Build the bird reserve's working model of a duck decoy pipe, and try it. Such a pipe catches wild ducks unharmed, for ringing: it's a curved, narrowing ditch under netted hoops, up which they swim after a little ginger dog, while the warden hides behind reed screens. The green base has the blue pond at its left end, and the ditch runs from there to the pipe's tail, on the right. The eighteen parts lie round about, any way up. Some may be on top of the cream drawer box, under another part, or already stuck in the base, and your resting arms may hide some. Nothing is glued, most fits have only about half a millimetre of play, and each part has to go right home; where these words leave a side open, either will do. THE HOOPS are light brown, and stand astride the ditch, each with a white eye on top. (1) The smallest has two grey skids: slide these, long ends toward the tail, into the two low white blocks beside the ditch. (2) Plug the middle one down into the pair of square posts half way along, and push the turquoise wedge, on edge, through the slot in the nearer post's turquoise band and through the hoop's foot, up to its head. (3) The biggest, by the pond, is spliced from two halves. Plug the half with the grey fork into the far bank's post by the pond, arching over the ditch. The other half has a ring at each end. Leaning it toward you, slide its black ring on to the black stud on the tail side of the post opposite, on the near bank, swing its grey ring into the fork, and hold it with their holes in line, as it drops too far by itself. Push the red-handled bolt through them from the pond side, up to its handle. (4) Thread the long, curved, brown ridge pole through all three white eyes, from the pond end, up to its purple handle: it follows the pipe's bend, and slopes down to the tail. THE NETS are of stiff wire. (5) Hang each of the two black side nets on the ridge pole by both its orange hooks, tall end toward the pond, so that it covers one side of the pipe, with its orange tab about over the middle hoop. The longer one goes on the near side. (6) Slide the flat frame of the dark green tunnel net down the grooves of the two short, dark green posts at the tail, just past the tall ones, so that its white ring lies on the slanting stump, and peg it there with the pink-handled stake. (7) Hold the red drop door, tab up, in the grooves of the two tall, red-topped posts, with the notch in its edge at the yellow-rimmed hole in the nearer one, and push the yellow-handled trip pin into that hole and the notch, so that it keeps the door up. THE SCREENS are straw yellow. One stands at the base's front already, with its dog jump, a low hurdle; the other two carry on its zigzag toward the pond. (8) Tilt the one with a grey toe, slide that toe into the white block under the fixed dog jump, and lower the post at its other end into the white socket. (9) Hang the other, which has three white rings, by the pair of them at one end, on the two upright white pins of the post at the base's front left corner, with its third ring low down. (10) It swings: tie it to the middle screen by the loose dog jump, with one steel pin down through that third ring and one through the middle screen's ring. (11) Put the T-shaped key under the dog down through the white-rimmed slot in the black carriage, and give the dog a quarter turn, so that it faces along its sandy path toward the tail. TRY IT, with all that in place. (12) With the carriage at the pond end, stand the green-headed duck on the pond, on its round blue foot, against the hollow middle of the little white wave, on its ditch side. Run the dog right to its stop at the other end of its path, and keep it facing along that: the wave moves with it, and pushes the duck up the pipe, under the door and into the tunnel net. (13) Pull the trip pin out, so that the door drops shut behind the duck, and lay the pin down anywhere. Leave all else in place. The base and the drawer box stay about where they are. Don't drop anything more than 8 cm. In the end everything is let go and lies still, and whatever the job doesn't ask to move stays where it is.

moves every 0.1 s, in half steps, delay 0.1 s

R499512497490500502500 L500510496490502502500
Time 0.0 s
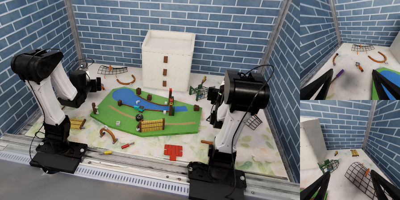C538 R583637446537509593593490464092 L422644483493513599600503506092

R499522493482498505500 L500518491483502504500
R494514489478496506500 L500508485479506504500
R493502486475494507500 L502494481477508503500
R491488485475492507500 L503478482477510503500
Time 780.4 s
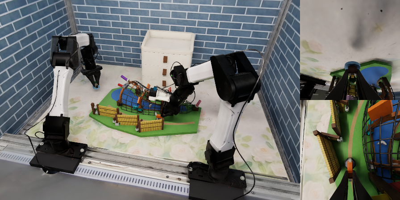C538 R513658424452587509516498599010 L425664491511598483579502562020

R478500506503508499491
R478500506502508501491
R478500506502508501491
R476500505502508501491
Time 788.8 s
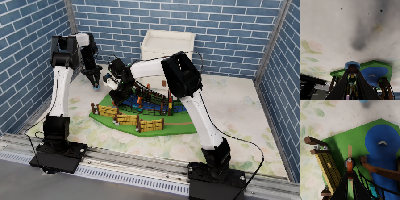C538 R457657446463588529561499579010 L425664491511598483579502562020

R472498525506506502491
R472498525506508502491
R472498525506508502491
R474498524507508503491
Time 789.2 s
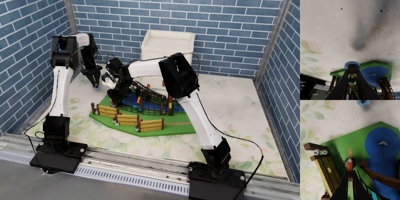C538 R454657448464588530562499578010 L425664491511598483579502562020

R474498524507506503491
R474498524507506503491
R472498525507508503491
R471496527507508503491
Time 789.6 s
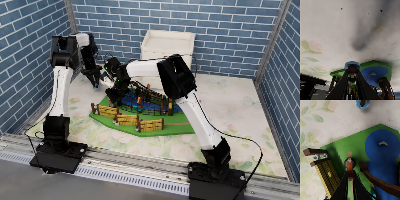C538 R452657449464588530563499577010 L425664491511598483579502562020

R475498522507506503491
R477498523507506503491
R477498523507508503491
R478498521507508503491
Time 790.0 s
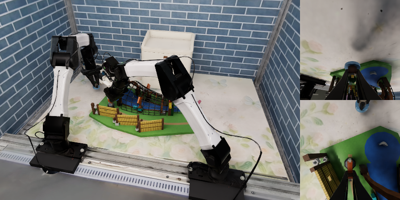C538 R450657451465589531564499577010 L425664491511598483579502562020

R481498518507506503491
R485498515507506503491
R486498513507504503491
R486498513507504503491
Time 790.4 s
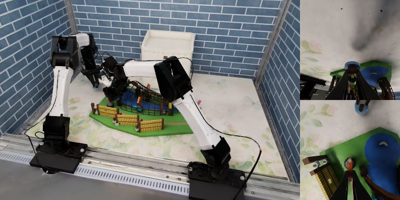C538 R450657451465588531565499576010 L425664491511598483579502562020

R487498516507504503491
R487498514506504502491
R490498513505502504491
R494498508
